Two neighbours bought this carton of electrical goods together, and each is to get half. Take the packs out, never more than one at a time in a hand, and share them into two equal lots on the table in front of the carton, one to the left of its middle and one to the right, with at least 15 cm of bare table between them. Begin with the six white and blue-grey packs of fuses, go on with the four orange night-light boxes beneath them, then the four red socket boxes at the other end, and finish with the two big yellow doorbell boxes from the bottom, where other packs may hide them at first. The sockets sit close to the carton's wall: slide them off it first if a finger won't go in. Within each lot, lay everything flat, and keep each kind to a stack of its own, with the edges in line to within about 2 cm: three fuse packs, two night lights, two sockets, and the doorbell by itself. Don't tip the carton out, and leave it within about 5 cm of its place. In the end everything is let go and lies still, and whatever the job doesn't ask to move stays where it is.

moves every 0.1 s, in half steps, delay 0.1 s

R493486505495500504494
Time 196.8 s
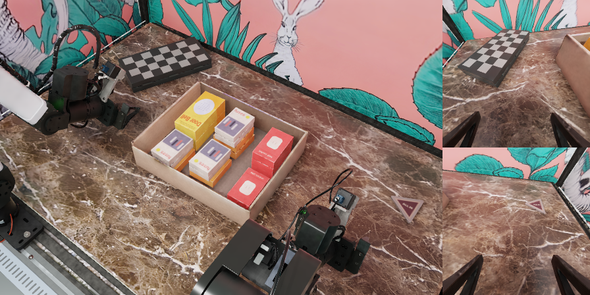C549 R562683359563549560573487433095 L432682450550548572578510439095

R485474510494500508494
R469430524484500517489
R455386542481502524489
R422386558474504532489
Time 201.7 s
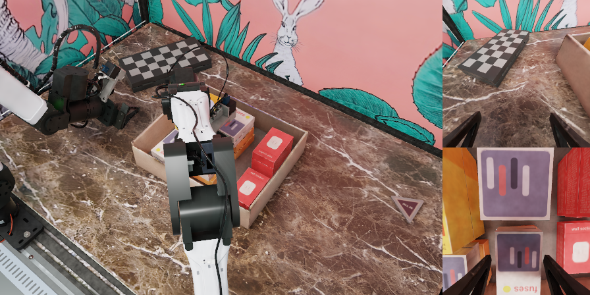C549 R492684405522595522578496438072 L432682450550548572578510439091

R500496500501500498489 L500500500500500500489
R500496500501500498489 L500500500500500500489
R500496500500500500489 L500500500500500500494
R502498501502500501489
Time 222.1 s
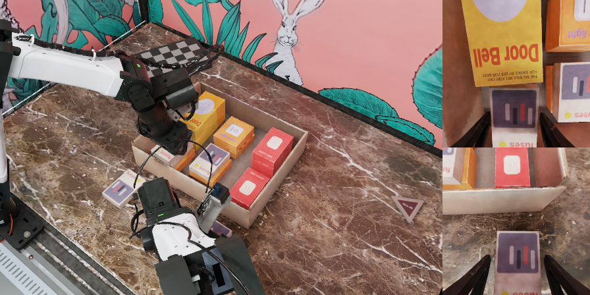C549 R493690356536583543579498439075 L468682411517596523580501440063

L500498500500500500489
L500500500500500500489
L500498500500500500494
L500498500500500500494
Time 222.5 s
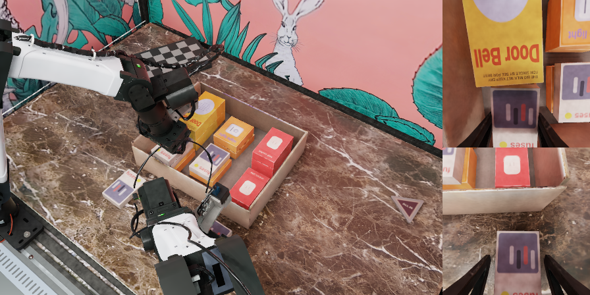C549 R493690356536583543579498439075 L468682412517596523580501440056

L500500500500500500494
L500500500500500500504
R501488498 L500484500
R501474498 L500470500
R501434498 L489428494
R498392504 L480390491
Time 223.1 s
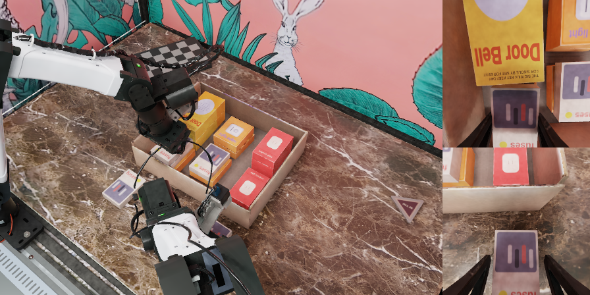C549 R494689355537583542579496439075 L467681411515596523580502440056

R508370540497500505500 L437388473
R523376564486498509500 L393402455504500493500
R532430594474496511500 L364444419
R525480611463490514500 L363480396
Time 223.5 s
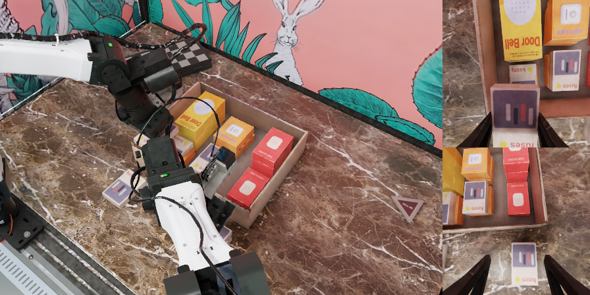C549 R496669365534583544577502436075 L456667407518595524580500440056

R496514622459486517500 L400508381
R474516631463484519500 L429522378
R459506625469486520500 L458534421504490502500
R453502613472488519500 L475540462504486500500
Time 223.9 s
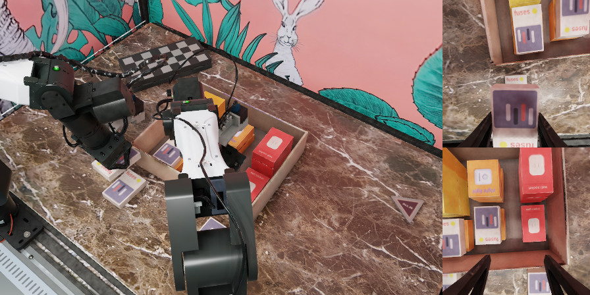C549 R498670390527592530578497438075 L440668387518596521576500435056

R465510570476492515500 L489524499505484498500
R477520531480494508500 L502508508507488495500
R490518490482496504500 L510494510506492492500
R494506486487498502500 L509494509508494493500
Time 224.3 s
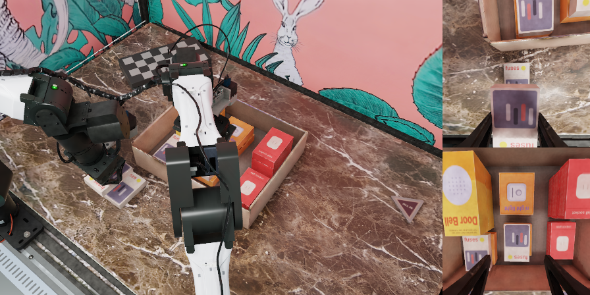C549 R492672405520595524581498441075 L437673384514597521579501439056

R496498491495498502500 L507494508507496495500
R496496495 L505494507507496495500
R497498496 L502496505506498497500
R497498496 L501496503
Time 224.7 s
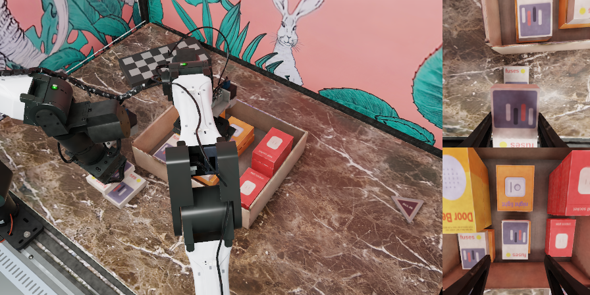C549 R492672404519596521581497442075 L438672384516596523580501440056

R496498498
R498496499
hold
hold
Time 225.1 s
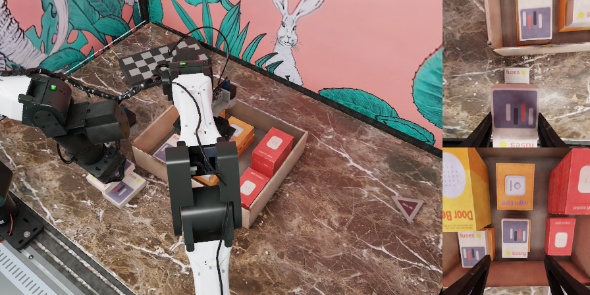C549 R492672403519596521582497442075 L438672385516596525580502440056

hold
hold
R499530506500502500500 L506516506
R499560511 L511534513
R500582513 L517556520
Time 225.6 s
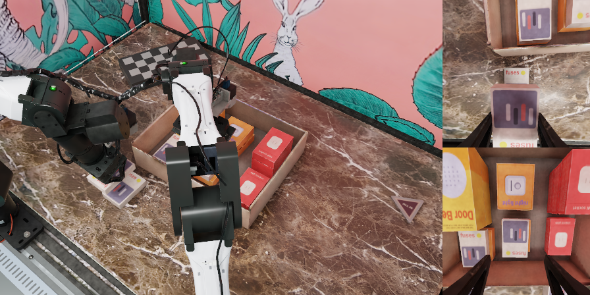C549 R492672403518596521582497442075 L438673385517595525580501440056

R501594512 L523572526
R501578512 L524564524
R501554512 L523550517
R501530512506504501500 L520534509
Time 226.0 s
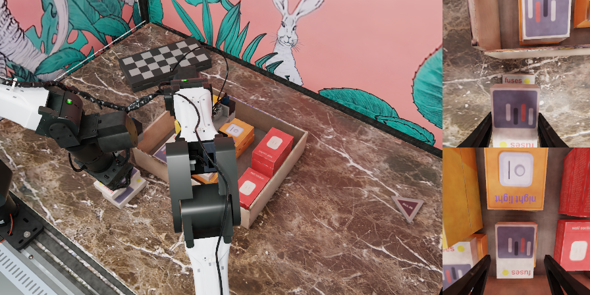C549 R491685404519597518582495443075 L439682387515596525581503441056

R502516510 L515528506
R502512505 L509526505
R502514501 L504526505
R503514499 L503522504
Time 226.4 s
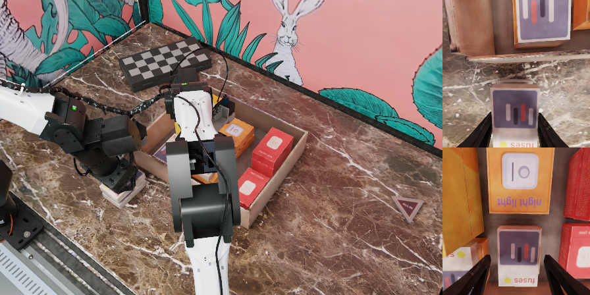C549 R491686405519596520582496442075 L441685388518595526580501440056

R503514499 L501516503
R502514496 L501512503
R502510496 L499510502
R504506497 L497512501
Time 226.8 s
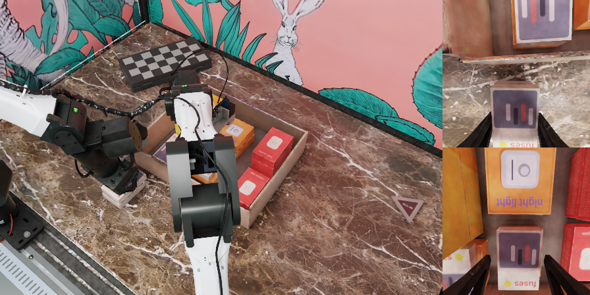C549 R491687405519596520581496442075 L442686388518595526580501440056

L497512501495500504500
L497510501
L498506499
hold
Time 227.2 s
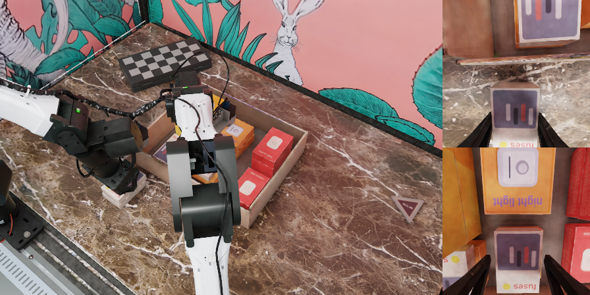C549 R491688405519596520581497441075 L441688389516595525580502441056

hold
hold
hold
hold
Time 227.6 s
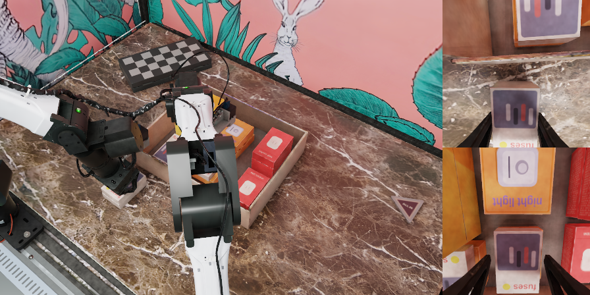C549 R492688405519596520581497441075 L441688388517596524580501440056

hold
R500498500498498499494 L502500501500500500519
R500498500498498499494 L500500500500500500519
R500498500500498500489 L500498500500500500512
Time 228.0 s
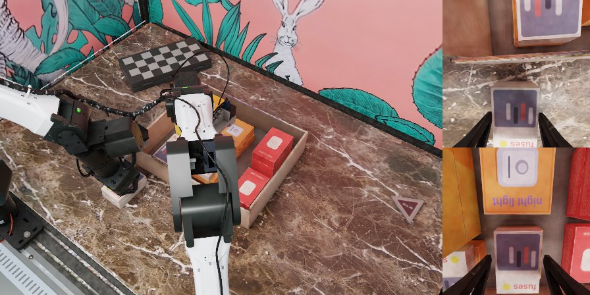C549 R492688405519596520581497441071 L441688388516596524580501440068

R500498500500500500489
R500498500500500500489
R500498500500500500489
R500498500500500500489
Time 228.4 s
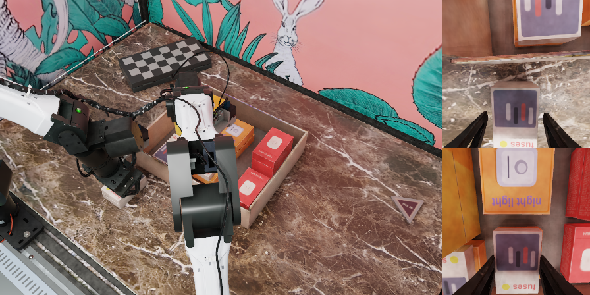C549 R492688405519596520581496441057 L441688388516596524580501440074

R499498502500500500494
R499498502500500500494
R499498502500500500494
R499498502500500500504
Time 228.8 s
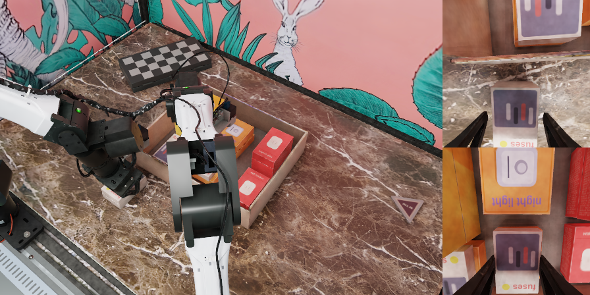C549 R492688405519596520581496441057 L441688388516596524580501440074

R499482502
R499466502
R499422497 L502486501
R500384491 L500472500
R510386438 L502434501
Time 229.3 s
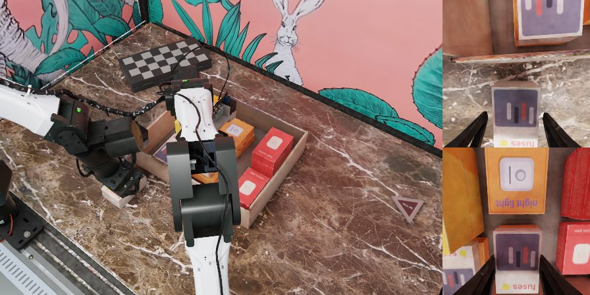C549 R492682405519596519581496441057 L441687388516596524580502440074

R520402381 L502400501
R525434330 L511386535501498498500
R523442324504502500500 L512394567
R506456340512504502500 L533440597499494506500
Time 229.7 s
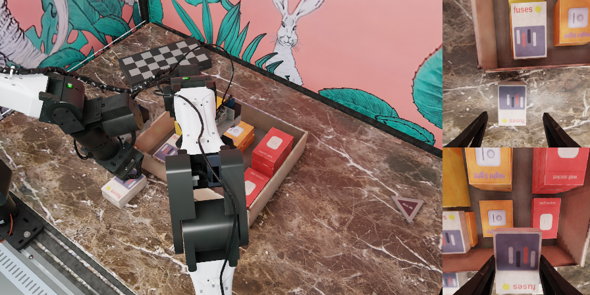C549 R495672385520597514581492441057 L445672392520595525581498441074

R487470349515504501500 L555482602499498511500
R467494365515504501500 L587512575496500512500
R454512374513504500500 L608516553496502507500
R465528420513506500500 L591512528
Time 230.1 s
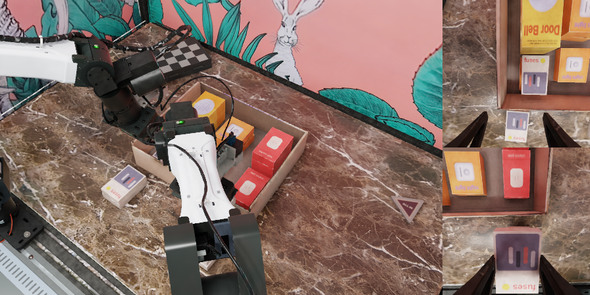C549 R493669358519597514581493442057 L455668408514596525584502446074

R482536461512508502500 L562512515
R496524498513510500500 L526510502
R501508512513508500500 L517504498
R502496513513506500500 L514500499
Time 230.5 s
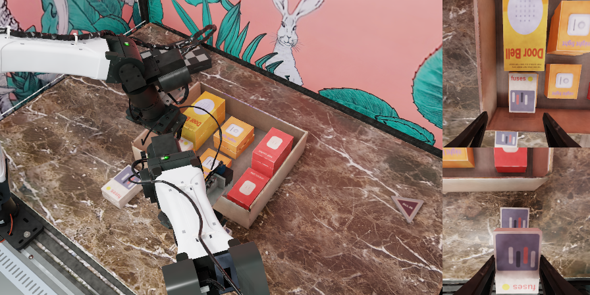C549 R489675349519597515580493441057 L464670412513596524584502446074

R502494508512504499500 L513500498
R503496504508502498500 L513500498
R504496502507502499500 L513500498
R502496501507500499500 L512500499
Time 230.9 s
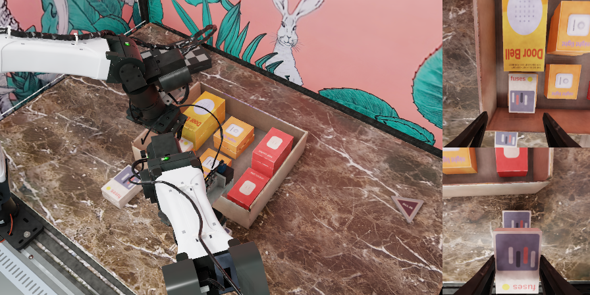C549 R489675350519597517579495439057 L464670412514596524584502446074

R500494500 L510500498
R499496502 L506500497
L506498497
L504498497
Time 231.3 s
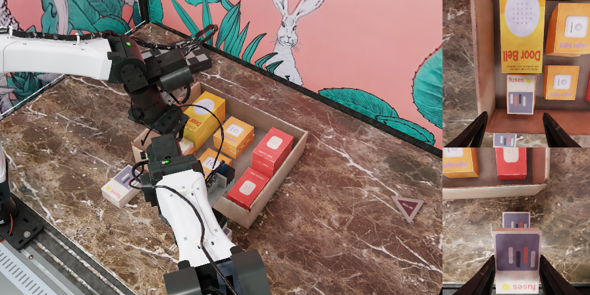C549 R490674350520596520579496439057 L465670412514596524584501446074

hold
hold
hold
R508518511 L506530501
R516534522 L512558502
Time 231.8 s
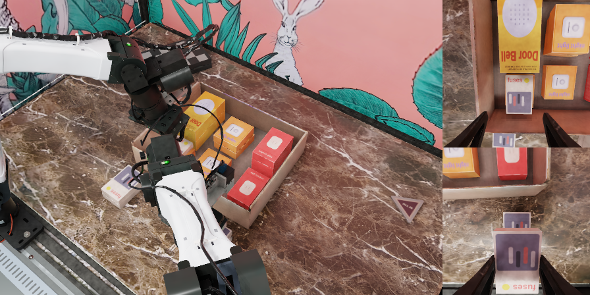C549 R490674350519596520579497439057 L466670412515596525584501445074

R520550526 L512582499
R521558529 L504594497
R510548524 L499578497
R503536520 L500556500
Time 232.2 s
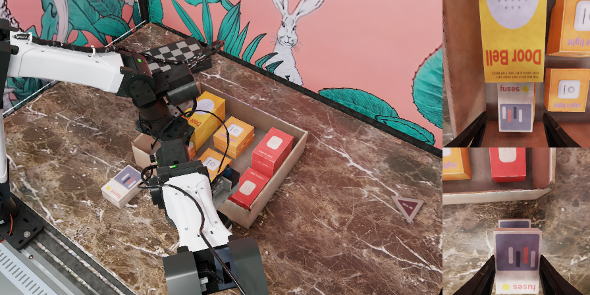C549 R493681353521596519578496438057 L468680412514596524584501445074

R497526514 L498532499
R498526508 L494520499
R500522504 L490516497
R500518504 L487518495
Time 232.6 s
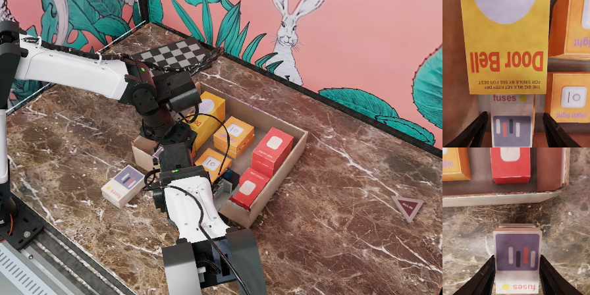C549 R493684354520596521579497439057 L469684412517595525584500445074

R500512504 L482518495
R501512503 L482518495
R502512501 L484514496
R502512501495498502500 L492508498
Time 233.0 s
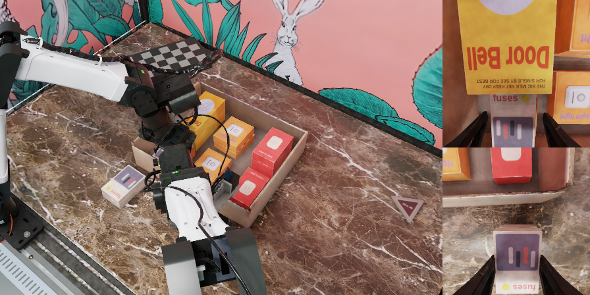C549 R492685355520596522579497439057 L468685412516596525584500445074

R500510500 L496504500
R498506499
R496500500
R497498501
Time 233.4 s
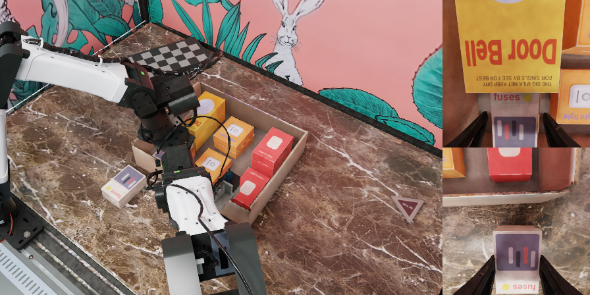C549 R493686354520596520579496439057 L468686412515596524584501445074

R497498501
hold
hold
R499498502500502500520 L500500500500500500494
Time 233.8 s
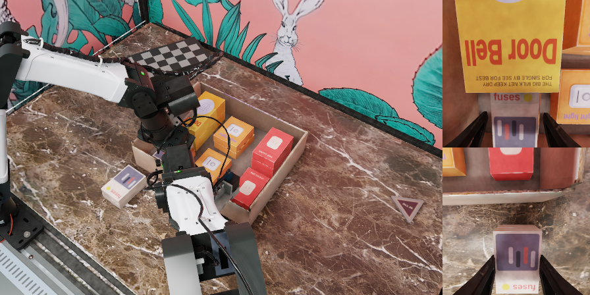C549 R493686354519596519580496440057 L468686412515596524584501445074

R499498502500502500520 L500500500500500500494
R499498502500502500513 L500500500500500500489
L500500500500500500489
L500500500500500500489
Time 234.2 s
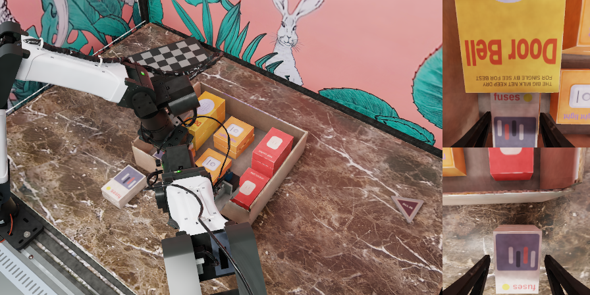C549 R493686354519596519580496440076 L468686412515596524584501445063

L500498500500500500489
L500500500500500500489
L500500500500500500494
L500500500500500500494
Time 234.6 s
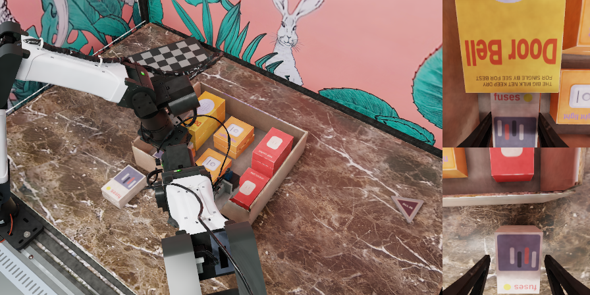C549 R492686355519596520579497439076 L468686412515596524584501445056

L500500500500500500494
L500500500500500500504
L500482500
L500464500
R500484500 L496416498
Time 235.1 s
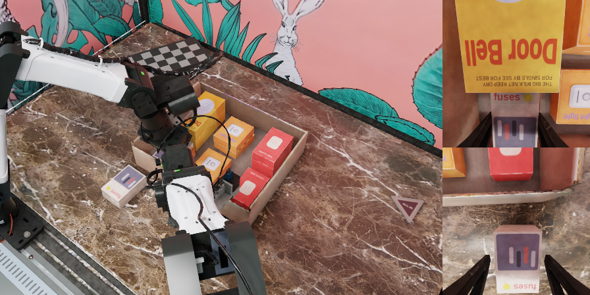C549 R493686355519596519579496439076 L467686412515596524584501445056

R500466500 L495366497
R505424512 L451356481
R511390522 L399366460504504493500
R524402569500496500500 L354412420501506498500
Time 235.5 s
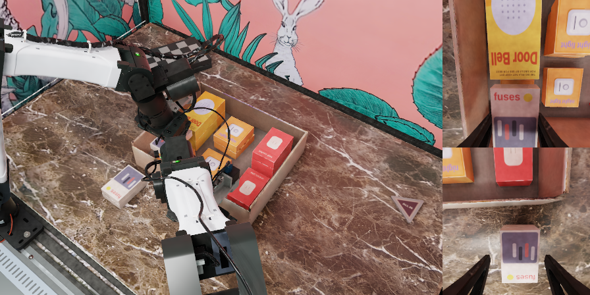C549 R492679357519596520579497439076 L466672411516596525584500445056

R541438606496492498500 L343458394500508504500
R530490631488490496500 L379498375500508504500
R506518643488486498500 L408520370501506503500
R478516644491484500500 L448532414
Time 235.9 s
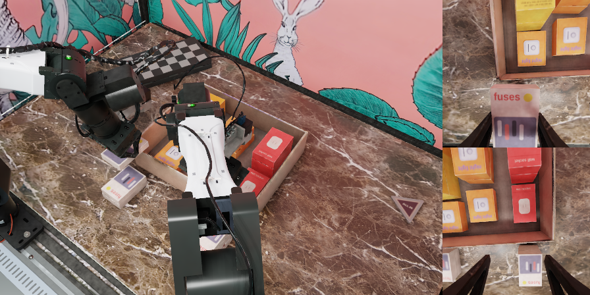C549 R498668378520596521578498437076 L443666392517596523579500439056

R463506643496484503500 L473538461503492499500
R469506601497488501500 L493522501505488496500
R473516560495492502500 L503504511506490494500
R483518511491492500500 L510492512506494492500
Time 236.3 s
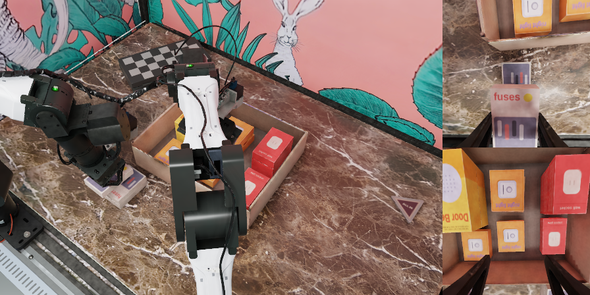C549 R495670402519595523580498440076 L437673383514597521579502439056

R488510498493494501500 L508490511507496495500
R490504493496494500500 L503490511506498497500
R490502497497494501500 L502492510506498497500
R489500499 L501492507
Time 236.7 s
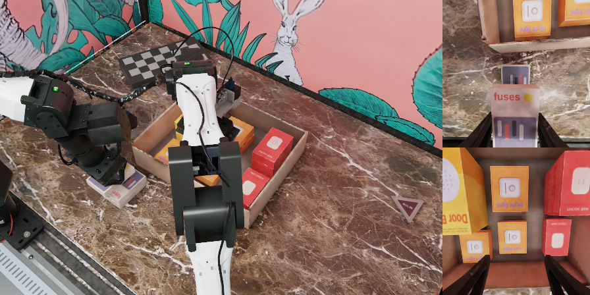C549 R494672403519596520581496441076 L438673383515596522580501440056

R491500500 L502492505
R491502500 L501494503
R493502501 L501494503
R496502500 L500496500
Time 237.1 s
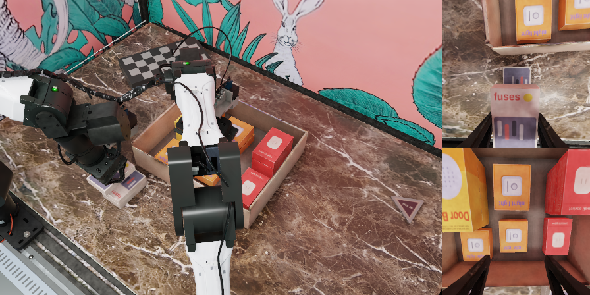C549 R493672403519596520582496442076 L438672384516596524580502440056

hold
hold
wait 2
R500526504500502500508 L508516511
R500552509500500500508 L518534521
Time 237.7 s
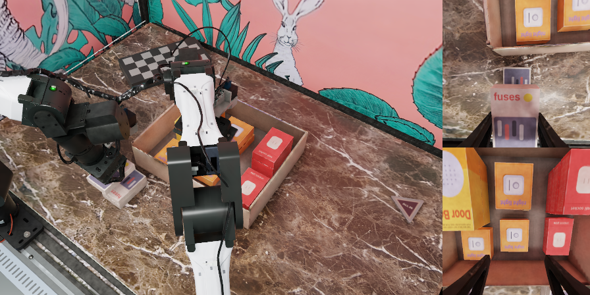C549 R492672403518596520582496443078 L438672384517595524580501440056

R498586512 L521550525
R498612512 L521560525
R498598512 L518548514
R499572515 L515536506
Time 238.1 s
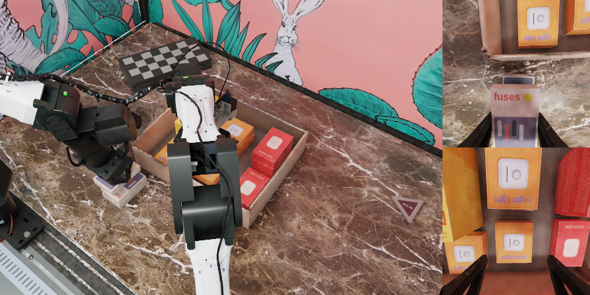C549 R492684403519597517582494443083 L440678388516595525581502442056

R498542517509500500500 L511528501
R499530515509500500500 L506528501
R501524507 L503524499
R501518503 L503518499
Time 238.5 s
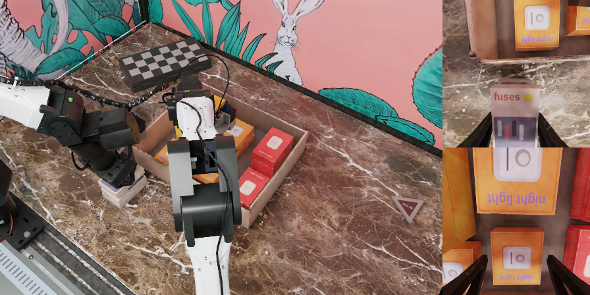C549 R492691404518596519582496443083 L441681388518595526581501441056

R501514498 L501514498
R501512498 L500514500
R502514496 L498514499495502504500
R503514495 L498514499495502504500
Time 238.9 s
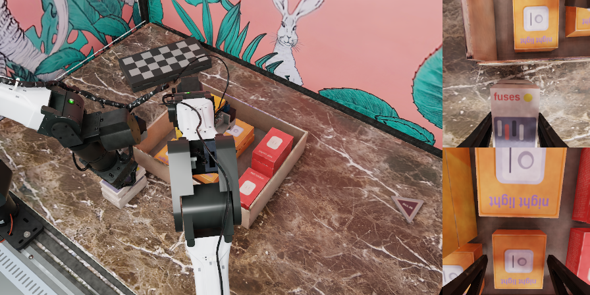C549 R492691405518596521582497443083 L442682389518595526581501441056

R503512495 L497512496495502504500
R502506496 L498508495
L500504496
hold
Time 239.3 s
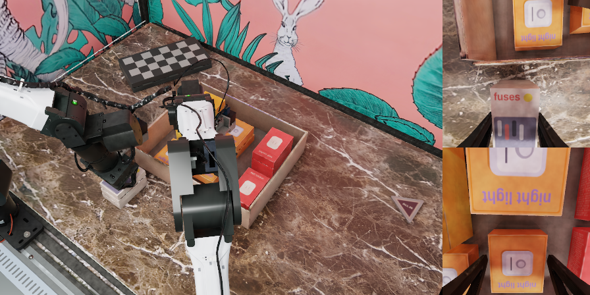C549 R492693404518596520582496443083 L442683388517596524580501440056

hold
hold
hold
R501500498500500500494 L499500502500500500520
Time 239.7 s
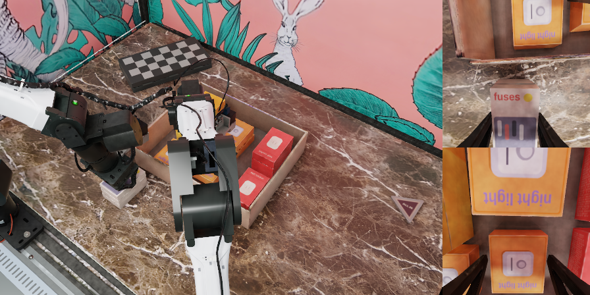C549 R492693405518596520582497443083 L442683388517596524580501440056

R501500498500502500494 L499500502500500500520
R500500500500502500489 L500500500500500500513
R501498503500500500489 L498500499
R501496503500500500489
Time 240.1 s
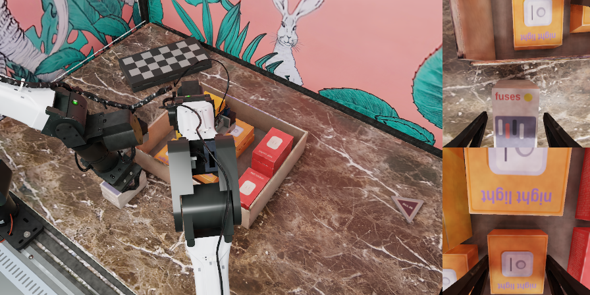C549 R492693404518596520582496443072 L442683388517596524580501440075

R501496503500500500489
R501496503500500500489
R501498503500500500489
R501498503500500500489
